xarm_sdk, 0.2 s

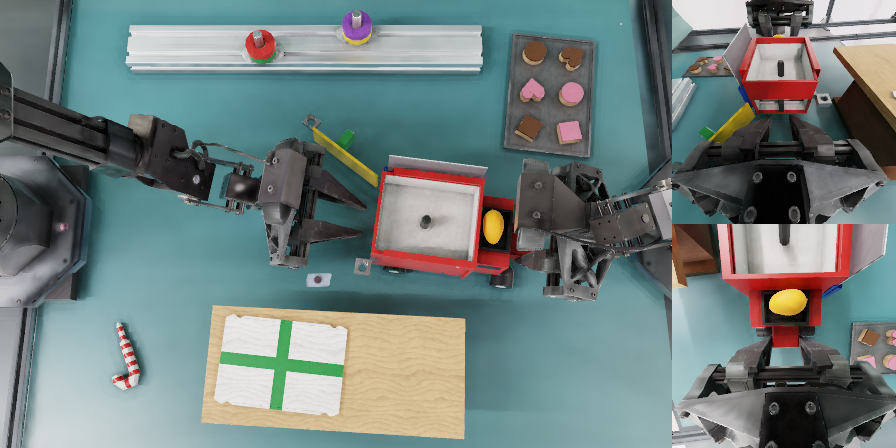R -16 -212 49, 5 41 -91, 99 -13 0, 40. L 13 -3 51, -12 -90 -41, -99 13 -1, 28. Camera -167 -9 796, 23 4 -97, 1 -100 -4
right.set_servo_cartesian([-16.5, -212.2, 48.7, -179.9, -24.5, 82.7])
right.set_gripper_position(460)
left.set_servo_cartesian([12.9, -3.1, 51.3, -179.1, -65.6, -98.3])
left.set_gripper_position(322)

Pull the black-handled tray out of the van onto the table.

right.set_servo_cartesian([-16.5, -212.3, 48.7, -179.9, -24.5, 82.7])
right.set_gripper_position(279)
left.set_servo_cartesian([11.3, -14.8, 51.9, -179.5, -65.7, -97.8])
left.set_gripper_position(327)
